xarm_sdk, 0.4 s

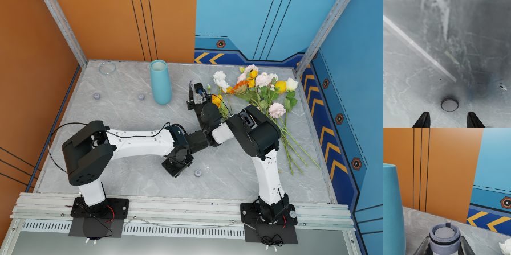R 467 -16 155, 93 32 15, 31 -94 12, 25. L 148 30 28, 0 -1 -100, 71 -70 0, 37. Camera -139 -12 837, 51 0 -86, 3 -100 2
right.set_servo_cartesian([466.8, -16.1, 154.8, 38.1, -79.0, 160.6])
right.set_gripper_position(230)
left.set_servo_cartesian([148.4, 29.6, 27.6, 179.7, 0.2, 45.5])
left.set_gripper_position(335)

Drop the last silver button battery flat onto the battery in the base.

right.set_servo_cartesian([466.9, -16.2, 154.7, 38.1, -79.0, 160.6])
right.set_gripper_position(0)
left.set_servo_cartesian([150.1, 28.4, 13.1, 179.5, 0.3, 45.4])
left.set_gripper_position(342)
